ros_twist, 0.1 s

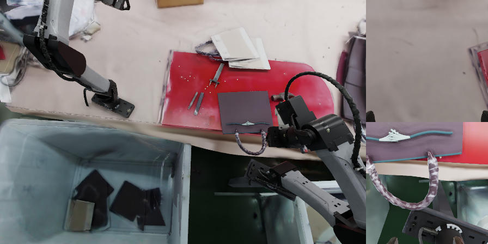R 98 -290 144, 15 6 -99, 40 -91 1, 48. L 281 432 275, 46 0 -89, 1 -100 1, 93. Camera -188 -77 826, 28 15 -95, 44 -90 -1

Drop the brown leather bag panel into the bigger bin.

right_twist: {linear: {x: 0.010, y: 0.005, z: 0.002}, angular: {x: 0.01, y: -0.04, z: -0.03}}
right_gripper: {position: 0.046}
left_twist: {linear: {x: 0.000, y: 0.000, z: 0.000}, angular: {x: 0.00, y: 0.00, z: 0.00}}
left_gripper: {position: 0.093}
